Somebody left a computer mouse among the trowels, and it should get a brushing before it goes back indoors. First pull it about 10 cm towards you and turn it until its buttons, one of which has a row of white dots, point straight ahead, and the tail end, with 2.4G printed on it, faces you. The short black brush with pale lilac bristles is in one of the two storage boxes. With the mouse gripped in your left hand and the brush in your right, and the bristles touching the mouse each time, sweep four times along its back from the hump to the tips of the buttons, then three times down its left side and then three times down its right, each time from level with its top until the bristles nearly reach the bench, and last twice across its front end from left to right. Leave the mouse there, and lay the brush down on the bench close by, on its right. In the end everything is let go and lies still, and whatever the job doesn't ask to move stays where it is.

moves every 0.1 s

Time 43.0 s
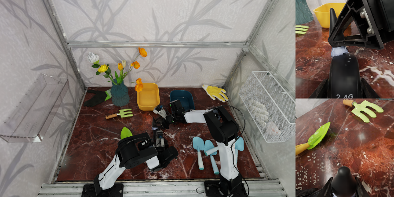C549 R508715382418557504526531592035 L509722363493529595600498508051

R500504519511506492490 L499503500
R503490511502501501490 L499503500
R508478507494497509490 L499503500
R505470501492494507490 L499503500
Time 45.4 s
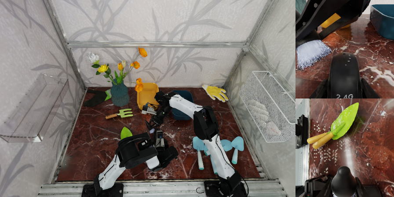C549 R500708372441571461511555583035 L509722363493529595600498508051

R499498500 L499503500
R499498500 L499503500
R499498500 L499503500
R499498500 L499503500
R499498500 L499503500
R499498500 L499503500
R499498500 L499503500
R499498500 L499503500
R499498500 L499503500
R499498500 L499503500
R499498500 L499503500
R499498500 L499503500
R499498500 L499503500
L499503500
R508505502499501497490 L499503500
R518511503499502492490 L499503500
R515516504502501492490 L499503500
R510521503505499492490 L499503500
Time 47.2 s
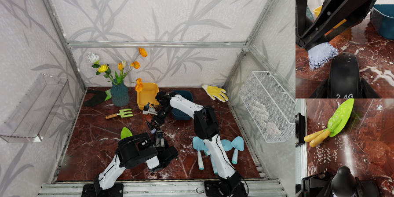C549 R502709373443573461513554583035 L509722363493529595600498508051

R502521503508498494490 L499503500
R496520504511496495490 L499503500
R493520505512496496490 L499503500
R492521505513496496490 L499503500
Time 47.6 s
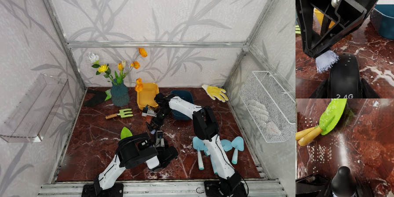C549 R501714374446577466512547587035 L509722363493529595600498508051

R493521502511496496490 L499503500
R495519501510496496490 L499503500
R496513500507497497490 L499503500
R494508499506497498490 L499503500
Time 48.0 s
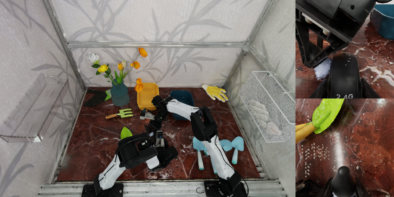C549 R499719373448580469510541590035 L509722363493529595600498508051

R490499497503497502490 L499503500
R485493495502497505490 L499503500
R485482491497497507490 L499503500
R487472487491498508490 L499503500
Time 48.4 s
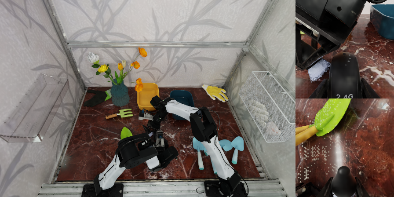C549 R496718371447579469508541591035 L509722363493529595600498508051

R496463491487501508490 L499503500
R505460496484504508490 L499503500
R515470499484506504490 L499503500
R522479504486508500490 L499503500
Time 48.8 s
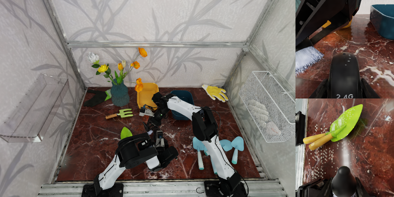C549 R498709371442572462507551586035 L509722363493529595600498508051

R523494505491507495490 L499503500
R520505503496505492490 L499503500
R510511501501501492490 L499503500
R503517501505499493490 L499502500
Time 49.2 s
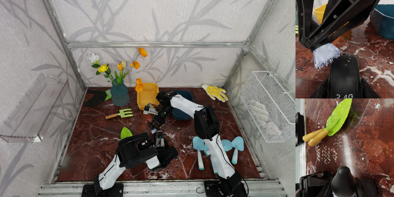C549 R503710373444573462514553583035 L509722363493529595600498508051

R498519501508498494490 L499502500
R496521502509497495490 L499503500
R492520502511496495490 L499502500
R493520504512496495490 L499502500
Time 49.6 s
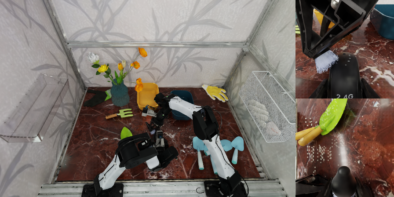C549 R501715374446577466512547588035 L509722363493529595600498508051

R494520502511496495490 L499502500
R495519501509497496490 L499502500
R495514500507497497490 L499502500
R494509499505497499490 L499502500
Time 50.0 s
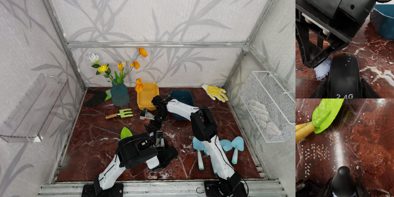C549 R499719373449580469511541591035 L509722363493529595600498508051

R489499497503497502490 L499502500
R485493495502497505490 L499502500
R485482490497497507490 L499502500
R487472487491498508490 L499502500
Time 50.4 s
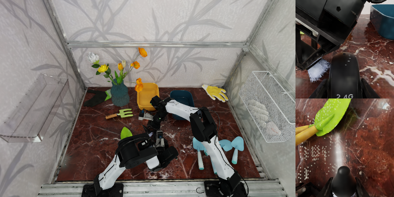C549 R496718371447579469508541591035 L509722363493529595600498508051

R496463492487501508490 L499502500
R505459497484504508490 L499502500
R514470499484506504490 L499502500
R523481503485508500490 L499502500
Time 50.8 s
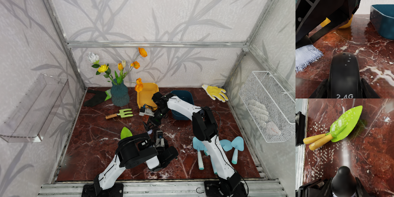C549 R498709371442572462507551586035 L509722363493529595600498508051

R524496504491507495490 L499502500
R521506503496505492490 L499502500
R510512500501501492490 L499502500
R504517499505499492490 L499502500
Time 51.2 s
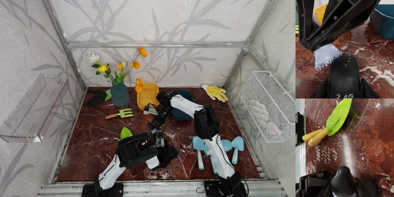C549 R503710373444574462514554583035 L509722363493529595600498508051

R498518501508498494490 L499502500
R495519502510497495490 L499502500
R493519503511497495490 L499502500
R494520504512497495490 L499502500
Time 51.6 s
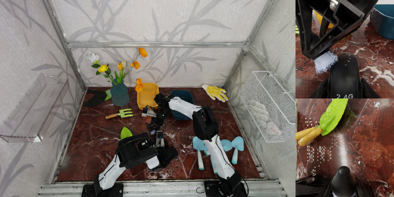C549 R500715373446577466512547588035 L509722363493529595600498508051

R495520503510497495490 L499502500
R496518502509497495490 L499502500
R496512500507497497490 L499502500
R494509499506497498490 L499502500
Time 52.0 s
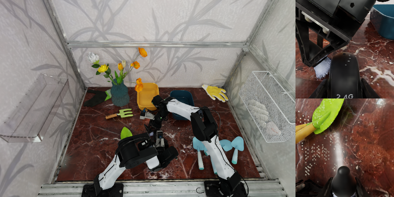C549 R499719373448580470510541591035 L509722363493529595600498508051

R490500496503497502490 L499502500
R485493494501497505490 L499502500
R490490495499498504490 L499502500
R496487498497500503490 L499502500
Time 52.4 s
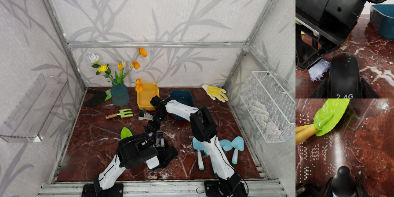C549 R497718372448580470508540591035 L509722363493529595600498508051

R501469502497505508490 L499502500
R502452504498509513490 L499502500
R514444507496520521490 L499502500
R522441514496528528490 L499502500
